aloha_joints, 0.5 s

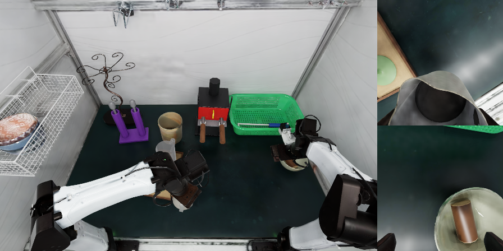R joints -15 88 59 -35 0 -20, 355 -393 99, 43 -11 -89, 7 -98 16, 93. L joints -62 88 76 -67 -5 -22, 162 38 155, 19 -14 -97, -63 -78 0, 73. Camera -78 14 792, 65 1 -76, 1 -100 -1
[-1.084, 1.527, 1.332, -1.163, -0.094, -0.390, 0.77, -0.262, 1.532, 1.038, -0.614, 0.003, -0.353, 0.99]

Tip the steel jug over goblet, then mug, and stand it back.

[-1.130, 1.685, 1.606, -1.457, -0.360, -1.350, 0.33, -0.262, 1.532, 1.038, -0.614, 0.003, -0.353, 1.00]
